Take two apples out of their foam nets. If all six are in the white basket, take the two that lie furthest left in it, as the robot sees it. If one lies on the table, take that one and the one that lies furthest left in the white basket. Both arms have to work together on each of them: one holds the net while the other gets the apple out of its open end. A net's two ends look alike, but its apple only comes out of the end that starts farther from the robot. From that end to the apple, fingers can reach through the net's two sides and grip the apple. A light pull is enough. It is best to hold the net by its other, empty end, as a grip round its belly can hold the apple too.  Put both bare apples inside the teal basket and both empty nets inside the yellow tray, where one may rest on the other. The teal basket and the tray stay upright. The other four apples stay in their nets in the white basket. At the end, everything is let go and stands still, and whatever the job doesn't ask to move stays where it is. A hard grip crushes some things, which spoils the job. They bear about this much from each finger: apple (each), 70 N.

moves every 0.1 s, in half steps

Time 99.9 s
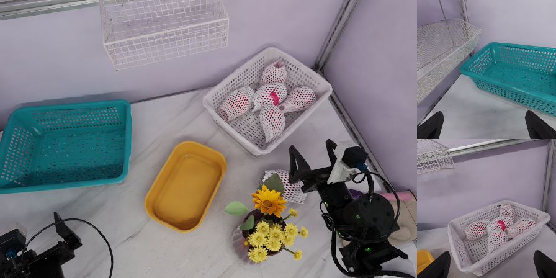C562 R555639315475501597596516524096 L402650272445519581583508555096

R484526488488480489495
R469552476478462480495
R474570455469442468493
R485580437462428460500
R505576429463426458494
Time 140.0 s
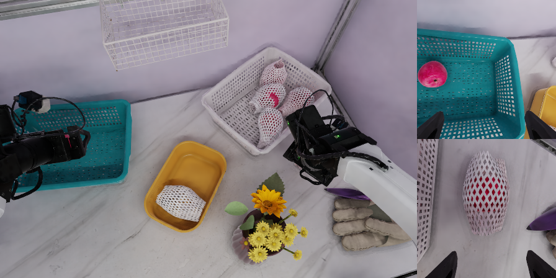C562 R565668316527591532575501434080 L414641321511574567598480506095

hold
hold
R501504502496504493500
R503506503493506488500
R503522521491506486500
R497542536492506484500
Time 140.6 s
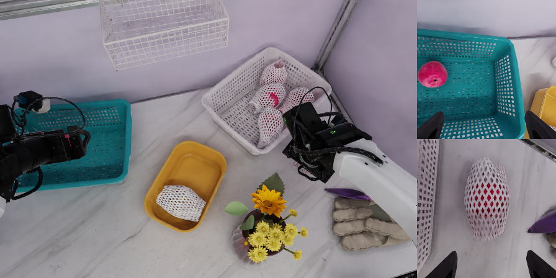C562 R565669319531590531573498432080 L414641321511574567598480506095

R503566540493502488500
R509576539496500493500
R518572529
R524572518497498497500
R526562504493498496500
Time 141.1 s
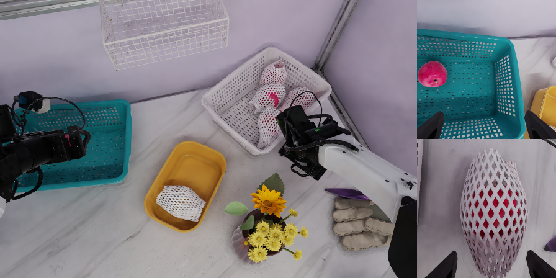C562 R567680323535589529572494431080 L414641321511574567598480506095

R519550498489498495500
R509534496491498496500
R505526495490496498500
R505522495492498498500
R505522495492498498500
R503522495492498498492
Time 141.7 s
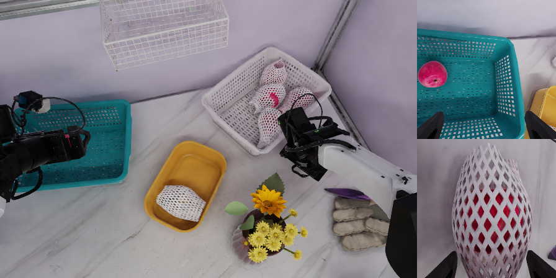C562 R569683324535589528572493431080 L414641321511574567598480506095

R504522493492496498492
R504518493492498498485
R503512495494498499485
R500506498496498499485
R498502500498498500485
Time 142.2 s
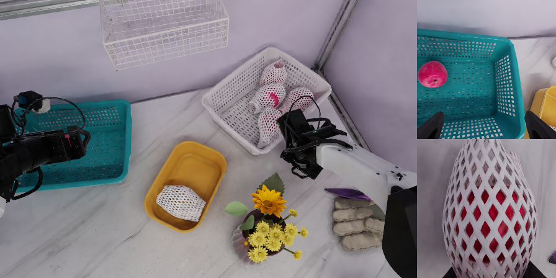C562 R569686323536590525573490432053 L414641321511574567598480506095

R498500500500500500485
R498498501500500500485
R498498501500500500485
R498498501502500500485
R498498501502500500492
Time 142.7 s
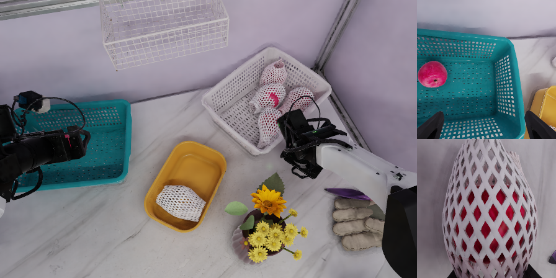C562 R569686323536590525573490432049 L414641321511574567598480506095

R498498501502500500492
R501490494496500499492
R503482486492500498490
R500454490494494499490
R497426497498486501490
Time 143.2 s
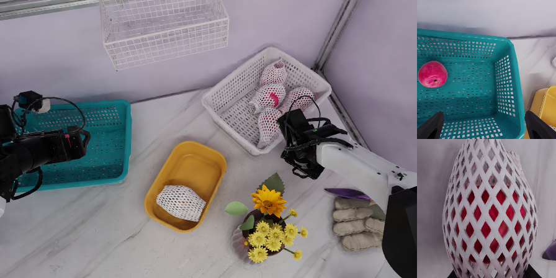C562 R570686322537590522573487433049 L414641321511574567598480506095

R485390511511468507490
R476360521524452512490
R467334525537436515490
R460328529545426517490
R449356531547418511490
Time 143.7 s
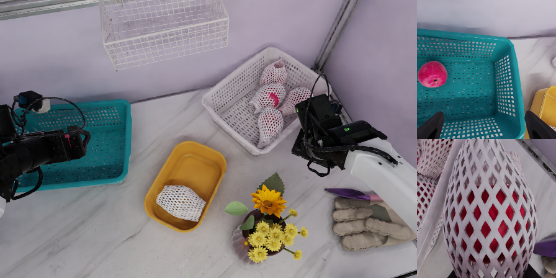C562 R565662324520588543591500459049 L414641321511574567598480506095

R438386534546416505490
R423422537543414500490
R411438542546412499490
R405440543547412501490
R397434541551408502490
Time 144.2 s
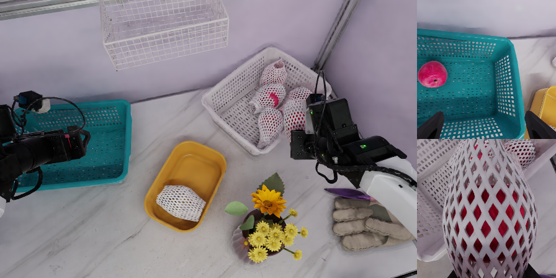C562 R556657327497582557600502502049 L414641321511574567598480506095

R392424539553406503490 L514504493493498486500
R390418537556404505490 L530506487488498472500
R391418533554406505490 L559502479477494451500
R394426528552406506490 L579498472467490434500
R397436526550408504490 L598486470459488424500
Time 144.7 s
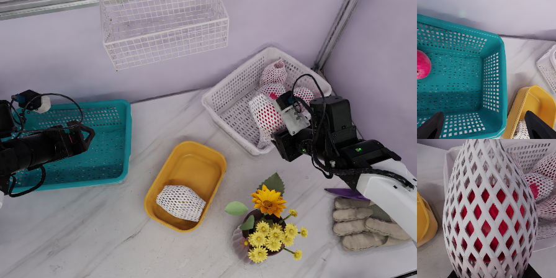C562 R541653331466571561585496552048 L418640320521575563593465511095

R399442527548408506490 L615482466454488419500
R394436528552408506490 L624478464452490416500
R392420527557408512490 L626476465451490414500
R389418514560410515490 L622474464449490415500
R384424496561412519490 L622472466446488417500
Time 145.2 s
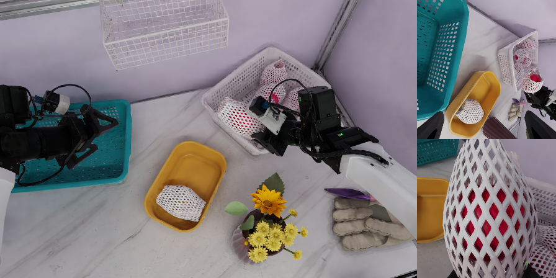C562 R524654334436562546546483587048 L440634318554568549563428531095

R378440477557414520490 L627470467441490422500
R371448462555414520490 L629470468437490427500
R376452460551418521490 L625470475441494436500
R386452462547424520490 L619474475443496445500
R413450477537444519490 L588480484460500463500
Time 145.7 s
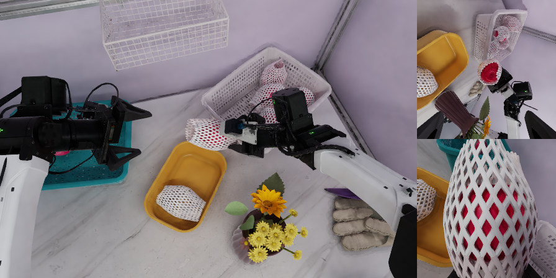C562 R505656328418552524506466594048 L463629317576556534532423554095

R435450488529462517490 L560490490473502477500
R459450492519476517490 L531496489482502487500
R472450495515484516490 L515502487486502490500
R476450496513486515490 L507502487489502493500
R479452495513488515490 L507502487491502494500
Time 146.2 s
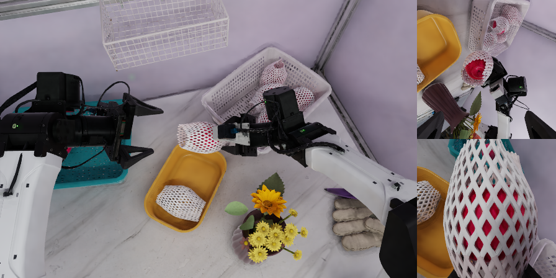C562 R501656328416551520498462592048 L468627317579553531528424559095

R479452495513488515490 L507504489491502496500
R479452495511488515490 L505504489491502496500
R481456495509488514490 L504504491493502496500
R484464496507492512490 L504504493
R491478496504494507490 L503502497
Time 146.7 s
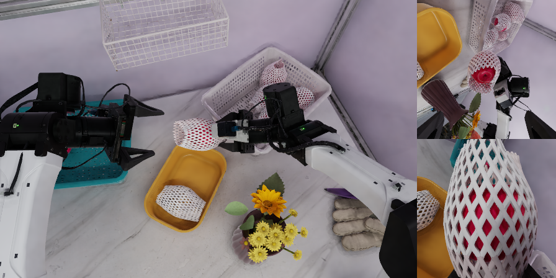C562 R499651328412544518496457590048 L468627316580552529527425561095

R497492495
R501498496
hold
hold
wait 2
L512506519504496501500
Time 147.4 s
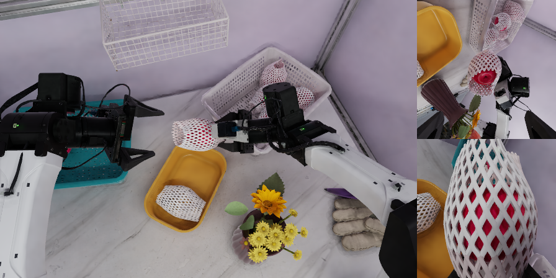C562 R498650327411543516496457590048 L469628315580552528526426562095

L526510537510492500500
L556526549512490501500
L579530554514490501500
L587514548518492502500
L582498543520494501500
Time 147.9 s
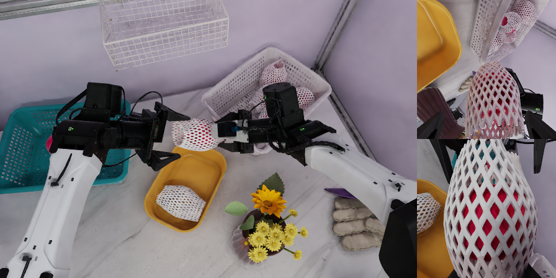C562 R498650327411543516496457590048 L483640320581553527526428565095

L565504538516494502500
L551516535510494502500
L534522529505494503500
L523526522503496503500
L510510519505496503500
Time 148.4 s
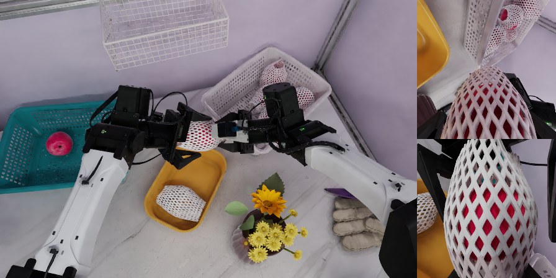C562 R498650327412544516496457590048 L494644323581552527526427564095

L500498516507496504500
L498496516507496504492
L498496516507496504492
L498494516508496502485
L499492514508496502485
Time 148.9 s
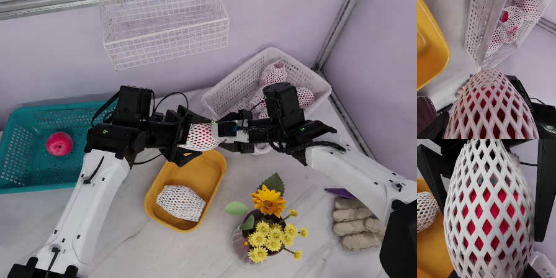C562 R499650328412544517496457590048 L494645323580553527526428564079

L499492512508498502485
L500492510508498502485
L501494506506500501485
L501496504504500501485
L501496504504500501492
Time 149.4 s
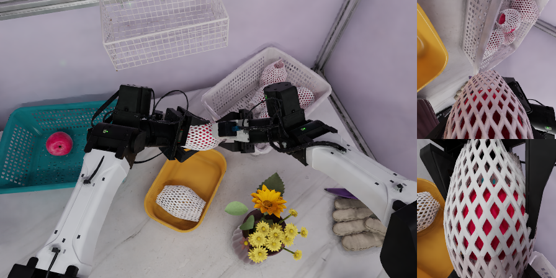C562 R499650328412544518496457590048 L493644324580553529526427563068

L499496504504500501492
L491494494502502500492
L483490484498504500490
L460474470496506501490
L439460454496506501490
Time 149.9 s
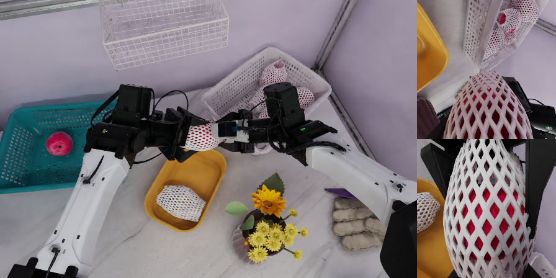C562 R498650327412544517496457590048 L493644324580554528527427563068

L415442442494506501490
R505502505 L396426438494504501490
R512504511 L375424447502500511490
R520508519499510496490 L356426459510496519490
R528530519486520482490 L327462483523492543490
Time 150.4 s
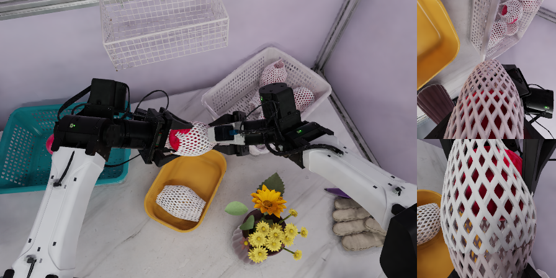C562 R494646324409539511492455589048 L484637317581554522533427560068

R539556518473530469490 L301502507532490561490
R539566508458538455490 L291546521534494580490
R527558492451538449490 L307576523530502588490
R506540475450540445490 L337588518521514590490
R495544460446540442490 L355596512514520588490
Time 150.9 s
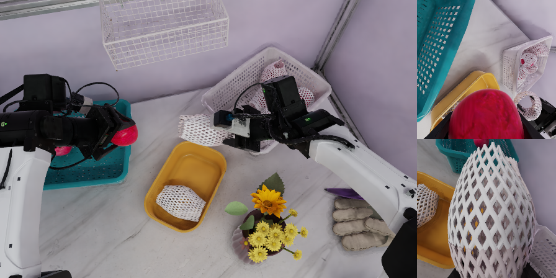C562 R503650328427564524508473596048 L444644325545579542565439544068

R494562441443542437490 L352598509505522588490
R500580432442544434490 L344592505502522587490
R503586420442544432490 L347586510497520580490
R502580416446542435490 L360586509491520572490
R492568422454534444490 L403566509491516547490
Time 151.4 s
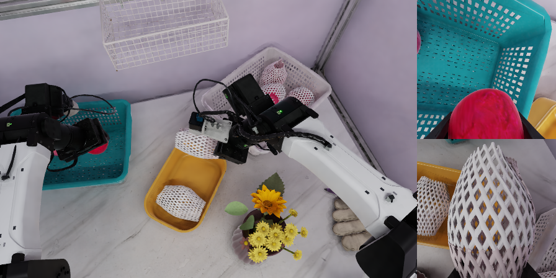C562 R501654319458589518526493596048 L419662328509592538591477535068

R486560429458528451490 L440540508495510528490
R475550449471516466490 L471506501499506512490
R468542463480508479490 L484488496501504504490
R474536471487502487490 L489486495
R479532476490498489490 L490492491
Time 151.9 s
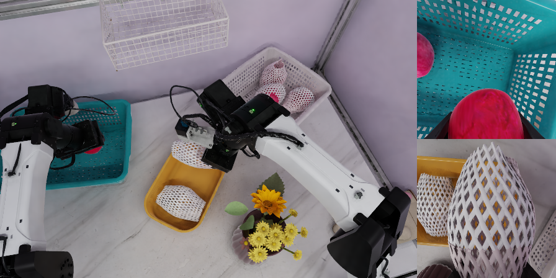C562 R499657314472595511536499593048 L415665330503592538594484531068

R480530479492496492490 L491498487
R480530481491496494490 L491500486
R478532480491494494490 L491500486
R478532480493494494490 L494498490
R481528483493494494490 L499498494
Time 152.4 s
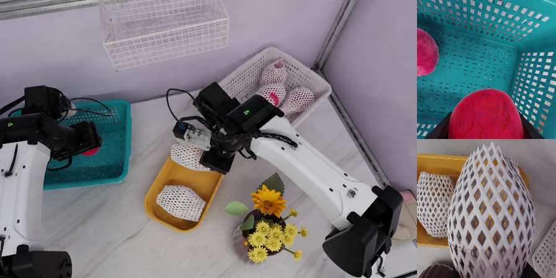C562 R498659313474596510535500594048 L414666329503593537594485531068

R489516487495496497490 L503496497
R497506495 L504496499
L502496500
R500496502 L502496500
R500496502 L502496500
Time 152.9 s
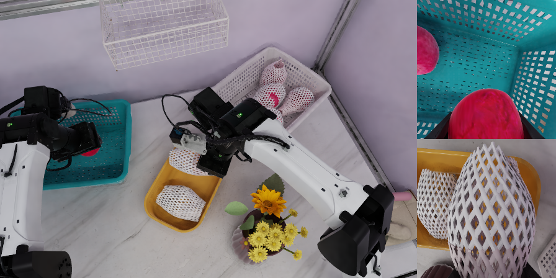C562 R496661312476597507534502594048 L414666328503593536594485531068

R500496502 L502496500
L502496500
L502496500
L500496500
L500496500
R499502498503506495490 L497504514508500502490
R497504497506510491490 L495510530512500503490
R488520497511512490490 L493530535514500503490
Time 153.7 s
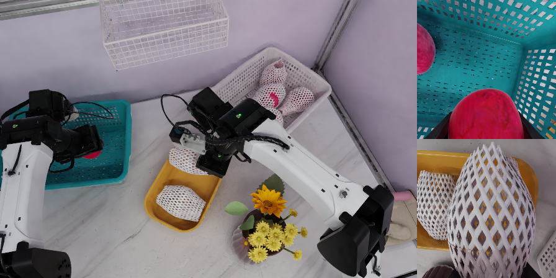C562 R496661311477597509536500593048 L413670329503593535594485531068

R477534494513510491490 L492536543517500504490
R478560497510506494490 L494560525510500502490
R484576500507504498490 L496554516508500502490
R495574505505502497490 L497526512508500502490
R499562506504502499490 L498500510508500502490
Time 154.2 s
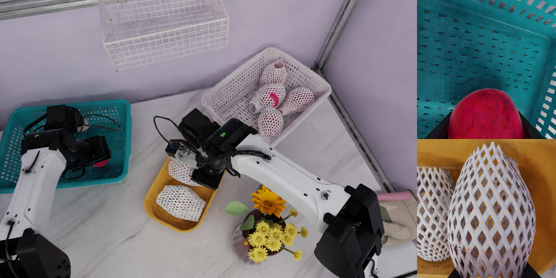C562 R494674308482598509538498593048 L414686329504594533594485532068

R499540504504502499490 L497480512510500502490
R504532499503502497490 L499480506508500502490
R504518499 L499480506506500501490
R502512500 L499480506506500501490
R502510500502500499518 L499480506506500501518
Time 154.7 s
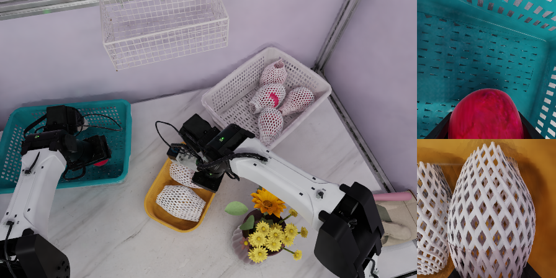C562 R494678308483598509538498592050 L414685330503594534594485532070

R502508500502500499518 L499480506506500501518
R502508499503500497512 L499480504506500501513
R504508499 L500490500
R502506499 L501502496
R502504499 L499512496
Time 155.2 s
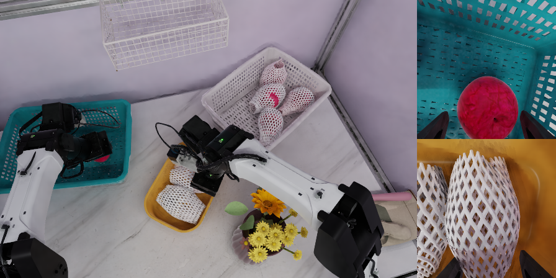C562 R495678308484598510538497592065 L413681331503592538594485531084

R508492492499500498500 L502506484490500498500
R516482485495500495500 L504496474486500497500
R518452484493500494500 L505462479492502498500
R518422484493498494500 L503428488498504500500
R522394501500498502500 L507394496515512506506
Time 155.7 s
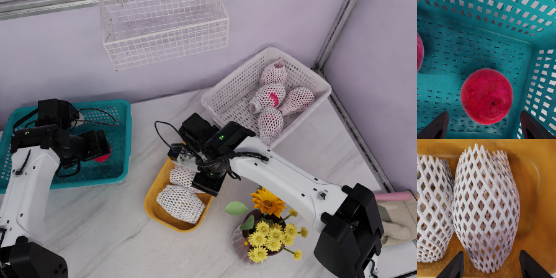C562 R496673307486599508538498592065 L413675329503593537594485530086

R531388516504500507500 L513372497529518509506
R562396532505502512500 L531370464536528513508
R589390550508504518500 L540364452548534516505
R598388561511508521500 L550378438546536515500
R593394558513508522500 L553386443544536513500
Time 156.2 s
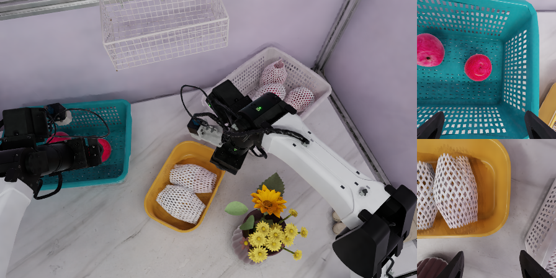C562 R507660316481597513544497590065 L417654317502586551598489515094

R565418536511504515500 L542424461531528508500
R542438523507502512500 L530460468517518504500
R516452504506496510500 L519490490508510502500
R505460497504496509500 L516506502502506499500
R499462494504494507500 L512504509502506499500
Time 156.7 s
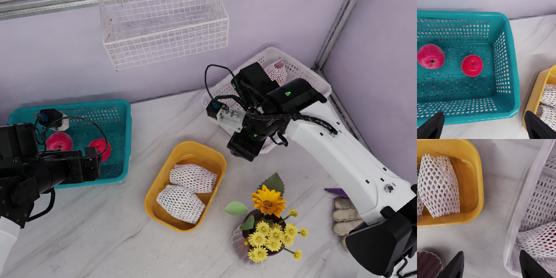C562 R516653323478596517548496587065 L422643309504579561600492504095

R499462494504496507500 L510502511
R499462494504496507500 L510504509
R501462494504496507500 L510504509
R499464496504496507500 L508504508
R501474496503498505500 L507506506
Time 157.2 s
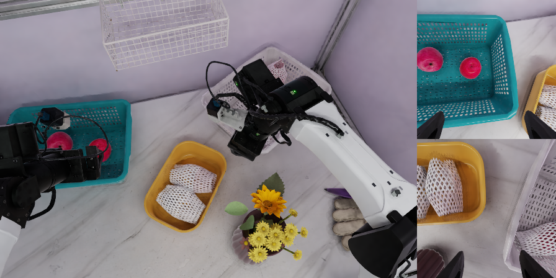C562 R516649322475595518547495588065 L423643310505578563600491502095

R502488499 L503506503
L501508502
R502508500 L501508502
R501508502 L500508502
R500506502 L500508502
R500508502 L500508502
